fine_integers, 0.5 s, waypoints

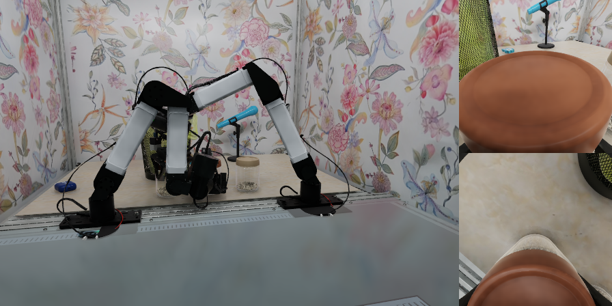R 181 127 76, 27 26 -93, 67 -74 -1, 86. L 175 -11 47, 95 -29 -12, -30 -95 -1, 86. Camera -796 123 331, 96 -20 -19, -21 -98 0
18141,12697,7610,-27495,-10550,-5341,8591,17509,-1083,4703,21929,-3480,19440,8610

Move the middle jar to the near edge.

18159,12257,7665,-27645,-10633,-5255,9460,17508,-1077,4696,21935,-3490,19442,7120
